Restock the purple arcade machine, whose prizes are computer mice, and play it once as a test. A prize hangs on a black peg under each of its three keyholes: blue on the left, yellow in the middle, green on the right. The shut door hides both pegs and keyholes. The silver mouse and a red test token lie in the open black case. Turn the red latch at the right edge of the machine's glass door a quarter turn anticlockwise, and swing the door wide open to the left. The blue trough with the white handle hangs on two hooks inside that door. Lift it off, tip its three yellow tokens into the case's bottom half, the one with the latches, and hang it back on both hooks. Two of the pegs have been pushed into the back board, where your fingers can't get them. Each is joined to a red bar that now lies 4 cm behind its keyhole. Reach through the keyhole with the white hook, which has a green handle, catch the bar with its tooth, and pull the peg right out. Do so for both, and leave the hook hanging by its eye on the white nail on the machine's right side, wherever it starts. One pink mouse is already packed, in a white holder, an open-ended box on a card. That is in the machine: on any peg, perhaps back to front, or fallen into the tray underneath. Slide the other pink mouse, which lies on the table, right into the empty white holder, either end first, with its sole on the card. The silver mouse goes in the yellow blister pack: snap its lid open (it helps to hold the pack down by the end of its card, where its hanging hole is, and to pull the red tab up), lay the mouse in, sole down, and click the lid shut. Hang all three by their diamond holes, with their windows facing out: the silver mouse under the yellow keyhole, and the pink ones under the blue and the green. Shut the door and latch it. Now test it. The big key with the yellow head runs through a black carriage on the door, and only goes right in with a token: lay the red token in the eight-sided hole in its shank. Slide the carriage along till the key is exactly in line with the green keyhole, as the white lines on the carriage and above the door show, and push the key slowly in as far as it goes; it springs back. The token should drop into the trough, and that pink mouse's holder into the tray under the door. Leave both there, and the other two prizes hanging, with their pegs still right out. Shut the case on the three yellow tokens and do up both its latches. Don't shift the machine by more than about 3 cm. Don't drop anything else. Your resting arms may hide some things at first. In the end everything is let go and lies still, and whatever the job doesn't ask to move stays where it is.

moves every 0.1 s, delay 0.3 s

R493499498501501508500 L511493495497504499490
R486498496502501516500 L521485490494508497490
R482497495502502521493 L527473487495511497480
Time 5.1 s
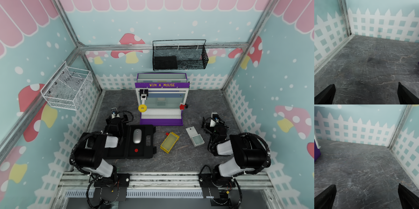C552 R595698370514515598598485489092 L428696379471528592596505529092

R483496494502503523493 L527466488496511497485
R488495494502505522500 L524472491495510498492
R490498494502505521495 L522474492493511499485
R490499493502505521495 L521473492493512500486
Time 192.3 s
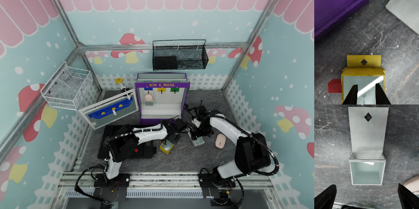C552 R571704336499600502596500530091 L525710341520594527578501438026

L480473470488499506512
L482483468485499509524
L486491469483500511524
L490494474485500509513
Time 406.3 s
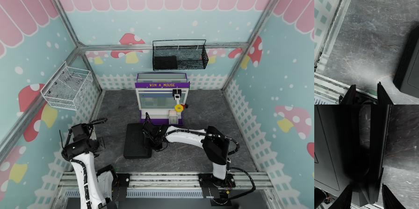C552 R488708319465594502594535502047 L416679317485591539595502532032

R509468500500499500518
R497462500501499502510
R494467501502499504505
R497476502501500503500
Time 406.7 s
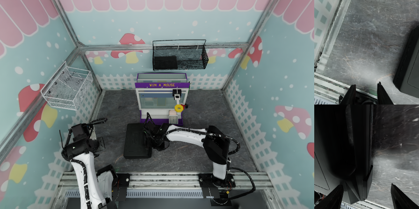C552 R493707318471596500596529501075 L416679317485591539595502532032

R502486500
R501487500
R499486501
R499486502501500503500
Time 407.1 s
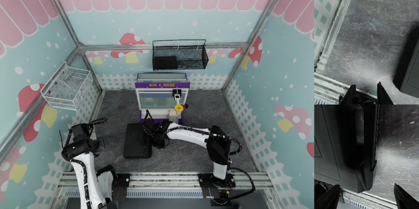C552 R492702319470595500595530502079 L416679317485591539595502532032

R498486502501500503500
R498488502501500503500
R498493501
hold
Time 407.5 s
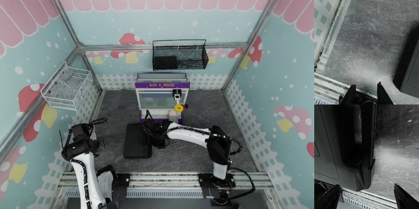C552 R492701319470595500595530502079 L416679317485591539595502532032

hold
R500502499
R500502499
R500502499
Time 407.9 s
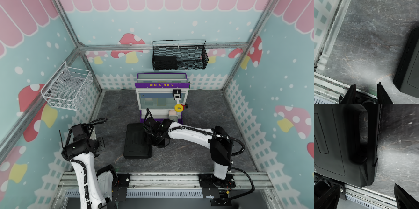C552 R491699319468595501595532502079 L416679317485591539595502532032

R500502499
R500502499
R500502499
R501502500
R501502500
R501502500
R500502499
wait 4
R516502501502500497500 L500500500500500500540
R531502501505500494500 L500499500500500500540
R541501500506501492500 L500499500500500500538
R545492503508501493500 L500499500500500500517
R547488505509502494500 L500499500501500500509
R549488505508501493500
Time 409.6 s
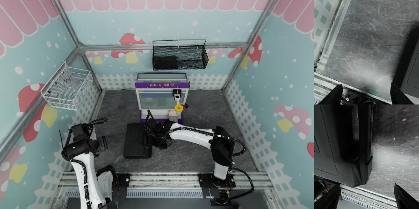C552 R496700318471596501596529503079 L416679317485591539595502532075

R550489503508501492500
R550490503507501492500
R551492501507501492500
R552491501507501492500
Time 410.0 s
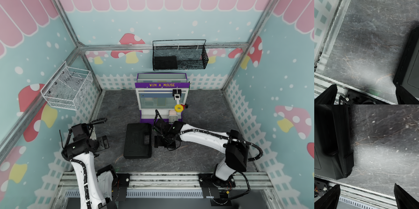C552 R511696318475597508597524504079 L416679317485591539595501532087

R552491500507501491500
R550491500507500491500
R551492500506500491505
R552493500506500491505
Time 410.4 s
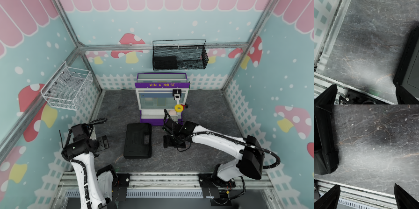C552 R525693317480597514598520504079 L416678317485591539595502532087

R551493499506500491500
R551493498506499491500
R551493498506499490500
R549494498505499491500
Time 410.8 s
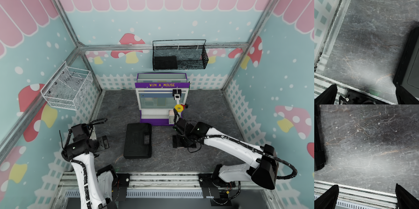C552 R537690317484597520599516505084 L417678317485591539595501532087

R550493498505498491500
R551493497505497491500
R546494496504497491500
R546494495504495492500
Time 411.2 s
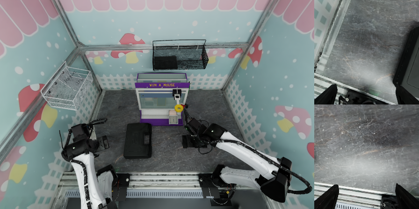C552 R552686317488596526599511505084 L417678317485591540595501532087

R546494495503494492500
R539496495502494493500
R536493495503493495500
R533493496504493496500
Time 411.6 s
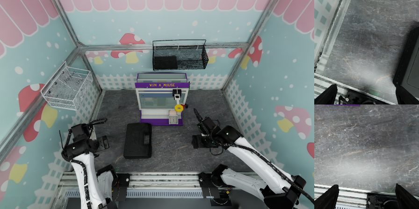C552 R566683317492594533600506505084 L417678317485591540595501532087

R533491498504494497500
R519494497503493497500
R513495498502494498500
R511495500502497499500
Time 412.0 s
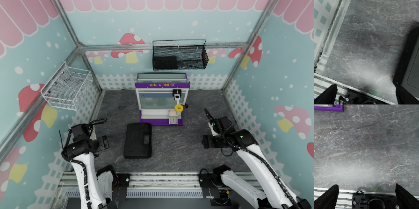C552 R578680317496593538600502505084 L417678317485591540595501532087

R514494501502502500500
R512493501503503500500
R508493501503502500500
R507492502503501501500
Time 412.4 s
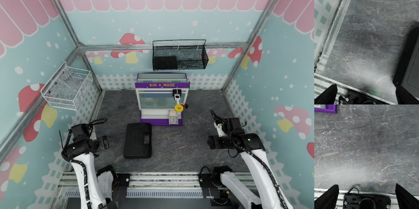C552 R585679316499592540600499505084 L417678317485591540595501532087

R507492502503502501500
R507491503503502501500
R506491503503502501500
R504491503503501501500
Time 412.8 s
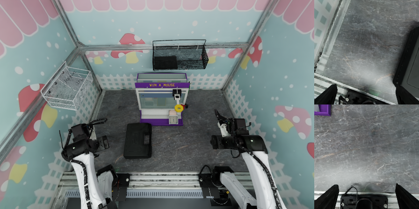C552 R589678316501591542600499501084 L417678317485591540595501532087

R501493503
R499493502
R498494502
R498494502
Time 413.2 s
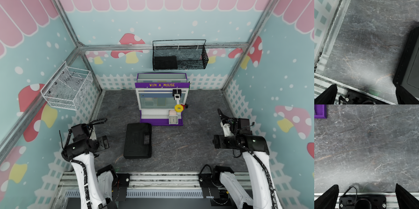C552 R590677316502590543600499499084 L417678317485591540595501532087

R499494502
R499494502
R499497501
hold
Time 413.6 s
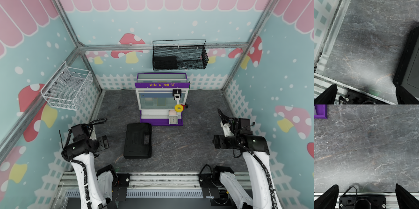C552 R590677316501590543600499500084 L417678317485591540595501532087

hold
hold
hold
hold
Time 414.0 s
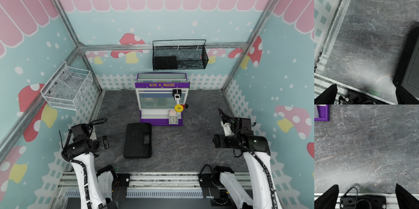C552 R590676317501590544600499500084 L417678317485591540595501532087

hold
hold
hold
hold
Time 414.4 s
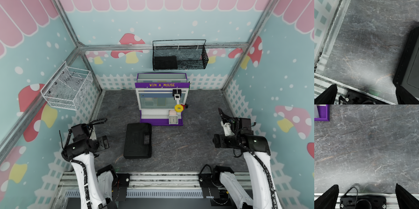C552 R590676317501590544600499500084 L417678317485591540595501532087

hold
hold
hold
hold
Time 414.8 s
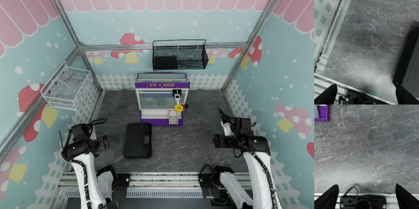C552 R590676317501590544600499500084 L417678317485591540595501532087

done
